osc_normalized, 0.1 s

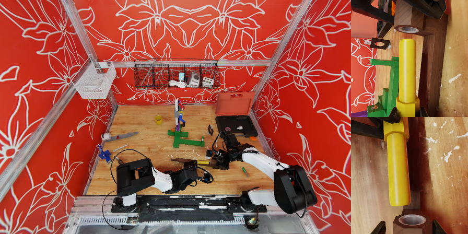R 209 -163 46, 7 50 -86, 99 -16 -1, 48. L 204 -50 57, 76 -50 -42, -49 -1 -87, 24. Camera -138 59 881, 65 1 -76, 0 -100 -1

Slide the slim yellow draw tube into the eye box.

[0.000, 0.000, 0.000, 0.000, 0.000, 0.000, -0.01, 0.000, 0.000, 0.000, 0.000, 0.000, 0.000, 1.00]
